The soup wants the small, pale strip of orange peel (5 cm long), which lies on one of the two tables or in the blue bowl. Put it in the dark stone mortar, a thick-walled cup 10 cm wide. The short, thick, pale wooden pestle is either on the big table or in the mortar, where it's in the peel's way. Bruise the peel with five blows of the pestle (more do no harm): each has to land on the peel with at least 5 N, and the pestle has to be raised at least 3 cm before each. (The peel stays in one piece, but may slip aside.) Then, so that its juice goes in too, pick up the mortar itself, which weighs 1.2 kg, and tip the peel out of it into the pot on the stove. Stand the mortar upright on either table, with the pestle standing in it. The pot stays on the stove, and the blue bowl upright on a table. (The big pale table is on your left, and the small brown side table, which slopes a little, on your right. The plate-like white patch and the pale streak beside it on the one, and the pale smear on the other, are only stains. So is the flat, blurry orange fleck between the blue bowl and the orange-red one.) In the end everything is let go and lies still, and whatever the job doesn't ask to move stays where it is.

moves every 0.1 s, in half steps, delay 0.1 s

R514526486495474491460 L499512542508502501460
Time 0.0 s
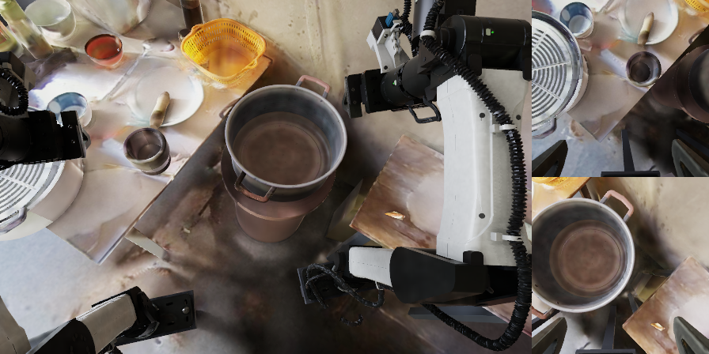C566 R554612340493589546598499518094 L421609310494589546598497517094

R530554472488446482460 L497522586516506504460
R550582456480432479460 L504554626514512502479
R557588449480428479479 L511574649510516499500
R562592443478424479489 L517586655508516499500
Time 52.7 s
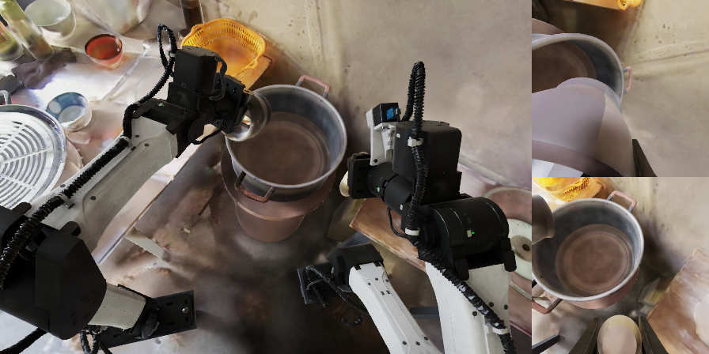C566 R550623314493571570600501509033 L499632354554554565526416548021

L565374561579494464490
L561374556575496467490
L552374549566498470490
L559374556569496464490
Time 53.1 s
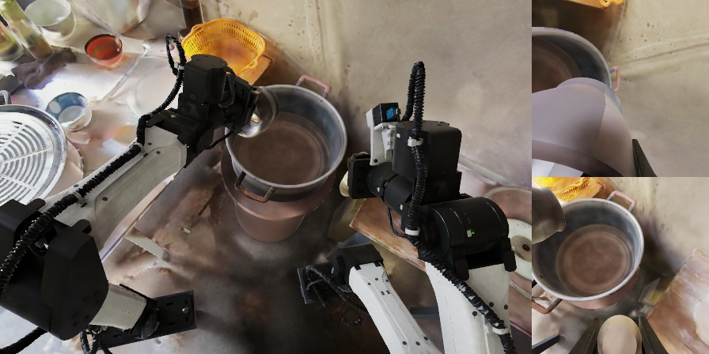C566 R550623314493571570600501509033 L505632356556543571522410538021

L571380563578494458490
L561388560573492463490
L574388554578494458490
L581372549583494452490
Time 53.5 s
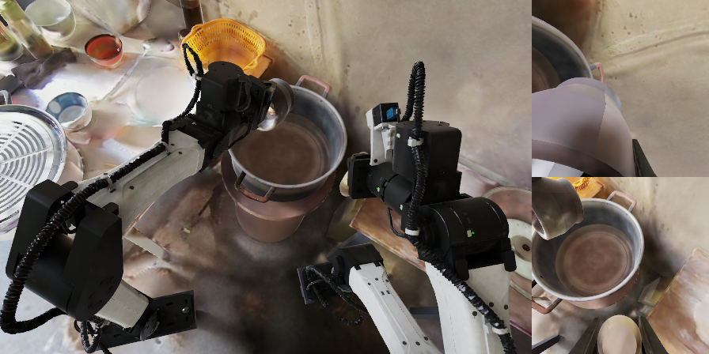C566 R550623314493571570600501509033 L513633360558532575515405528021

L559358546580492454490
L536344537576492457490
L513334528570490460490
L499326524565490462490
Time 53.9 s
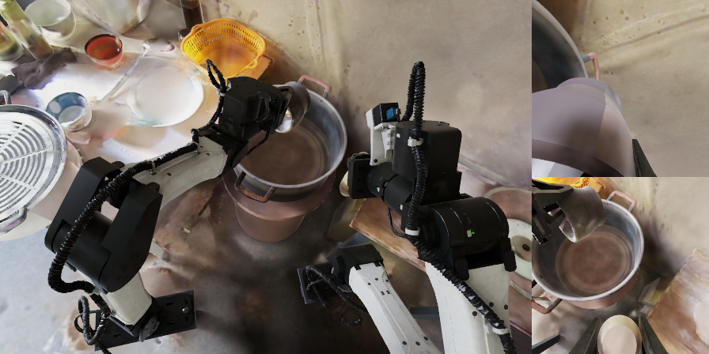C566 R550623314493571570600501509033 L522638363561524575511403521021

L495330524563488464490
L495338522561490465490
L495344520559490467490
L498348518556492469490
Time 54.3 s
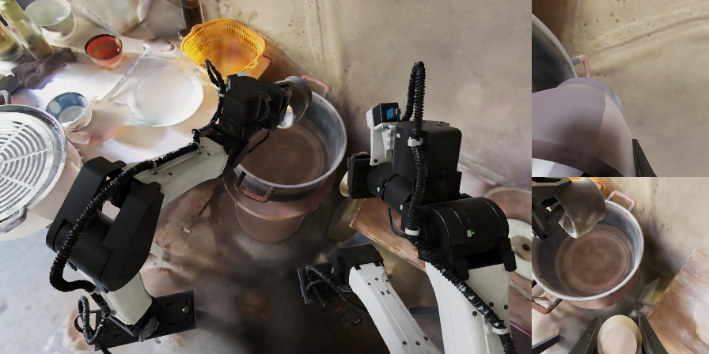C566 R550623314493571570600501509033 L522635364560519578508402517021

L500356514554494471490
L526356515563498464490
L550358516572500455490
L563352512581502450490
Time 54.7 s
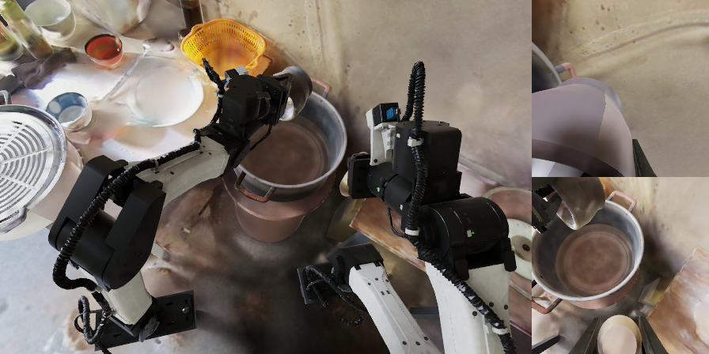C566 R550623314493571570600501509033 L523631367557509581504400509021

L561346498583502446490
L536348484572502455490
L509346477562500459490
L485350476555498465490
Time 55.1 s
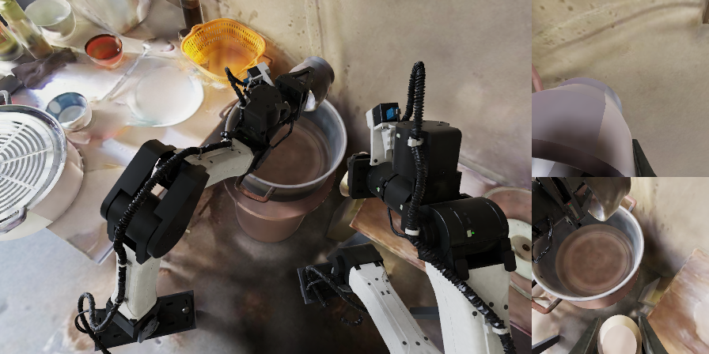C566 R550623314493571570600501509033 L535630371559491580494400493021

L476356481550496468490
L481334477559496461490
L483344476555498463490
L483356476553500466490
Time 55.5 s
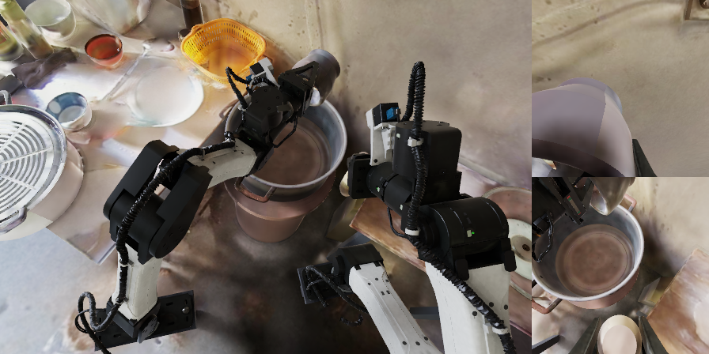C566 R550623314493571570600501509033 L536624371558482579489402486021

L484348468559500461490
L477332459564500458490
L479350459557500463490
L466330447564500460490
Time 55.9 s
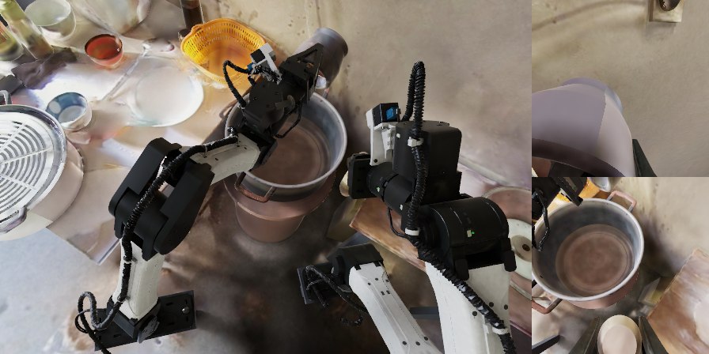C566 R550623314493571570600501509033 L536613372555467577480406474021

L468354448555500465490
L463336439561500461490
L467366443553500466490
L463352439557500463490
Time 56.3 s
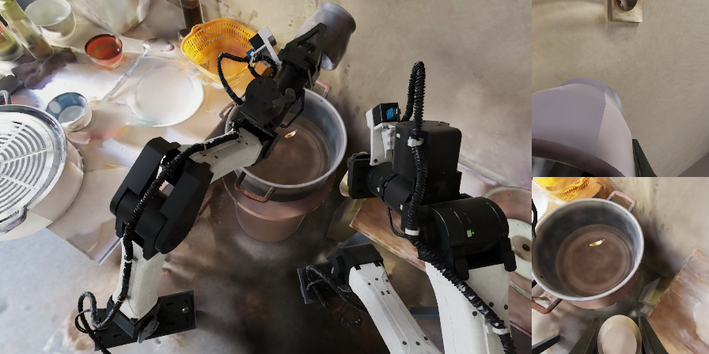C566 R550623314493571570600501509033 L535600371551451571471413461021

L469380446550500470490
L474408450541500475490
L478438455533500482490
L483460462526500487490
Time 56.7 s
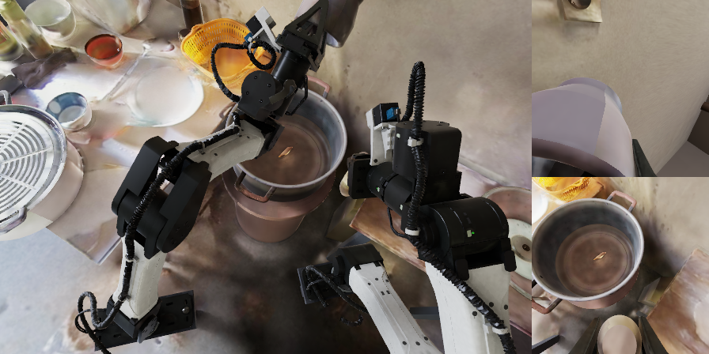C566 R550623314493571570600501509033 L533587369545438564463422450021

L486468468521500491490
L488470468521502491490
L488470468521502491490
L486470468522502489490
